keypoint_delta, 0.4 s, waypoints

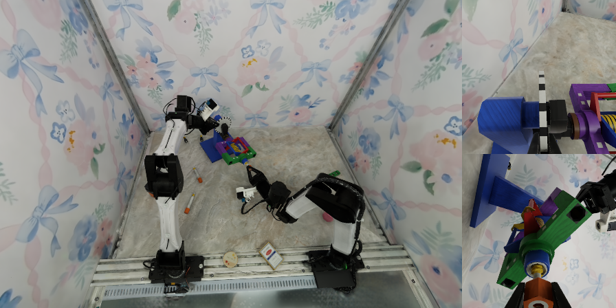R 90 711 477, -51 -2 86, -34 -92 -22, 22. L -65 624 676, 74 50 45, 52 0 -86, 5. Camera 859, 1 78 62, 100 -1 0

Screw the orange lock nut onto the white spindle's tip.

R497501510498496498500505501 L500500500497500504503500496
